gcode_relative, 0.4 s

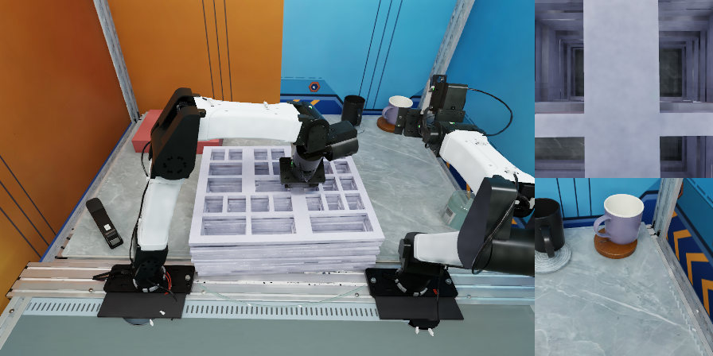R 334 -369 242, 89 -23 -39, -23 -97 4, 93. L 198 -41 134, 43 5 -90, 7 -100 -2, 32. Camera -385 33 676, 74 0 -67, 1 -100 1

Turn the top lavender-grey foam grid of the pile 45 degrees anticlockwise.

T2 G91 G1 X16.6 Y12.9 Z5.4 A0.0 B0.1 C15.0 S0.0
